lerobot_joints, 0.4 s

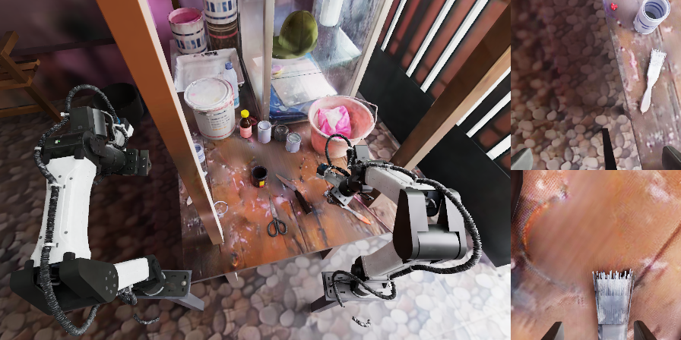R joints 0 89 49 -39 -12 -47, 287 -273 36, 19 20 -96, 74 -67 1, 49. L joints 13 71 79 -71 5 12, 273 358 246, 46 3 -89, 1 -100 -2, 93. Camera -129 -5 826, 56 1 -83, 1 -100 -1
{"right_j1.pos": 0.5, "right_j2.pos": 88.6, "right_j3.pos": 49.2, "right_j4.pos": -39.3, "right_j5.pos": -11.6, "right_j6.pos": -46.5, "right_grip.pos": 52, "left_j1.pos": 13.2, "left_j2.pos": 70.8, "left_j3.pos": 79.0, "left_j4.pos": -70.9, "left_j5.pos": 4.7, "left_j6.pos": 11.7, "left_grip.pos": 98}

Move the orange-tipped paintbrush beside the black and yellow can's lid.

{"right_j1.pos": 2.4, "right_j2.pos": 93.9, "right_j3.pos": 57.0, "right_j4.pos": -50.7, "right_j5.pos": -1.9, "right_j6.pos": -45.4, "right_grip.pos": 52, "left_j1.pos": 13.2, "left_j2.pos": 70.8, "left_j3.pos": 79.0, "left_j4.pos": -70.9, "left_j5.pos": 4.7, "left_j6.pos": 11.7, "left_grip.pos": 100}
